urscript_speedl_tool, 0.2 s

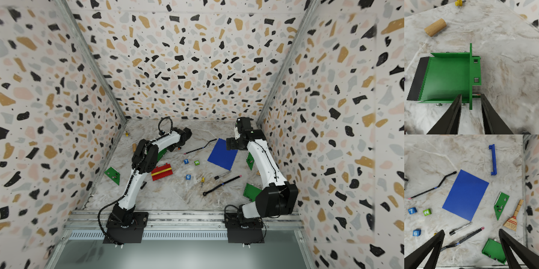R 219 657 470, 0 90 44, 100 -1 1, 93. L -219 821 586, -62 70 35, 48 -1 88, 33. Camera 872, 3 76 64, 100 -4 0

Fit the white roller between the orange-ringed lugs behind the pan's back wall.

speedl(in_tool([0.000, 0.000, 0.000, 0.00, 0.00, 0.00]), a=5) # right
rq_move(0) # right
speedl(in_tool([0.003, 0.004, -0.003, 0.00, 0.00, 0.00]), a=5) # left
rq_move(162) # left
